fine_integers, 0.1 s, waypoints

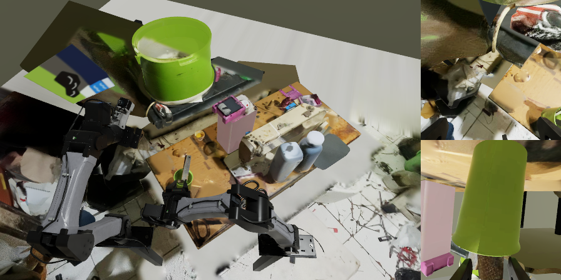R 186 104 117, 92 -1 -40, -4 99 -10, 37. L 294 278 309, 68 -14 -72, -28 -96 -8, 92. Camera -190 -31 993, 55 3 -83, 5 -100 0
18588,10421,11675,-969,19837,-720,3716,29381,27777,30873,28516,-4573,11624,9181

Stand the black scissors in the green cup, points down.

18564,10390,11639,-957,19905,-671,3760,29338,27691,30767,28521,-4555,11668,9184
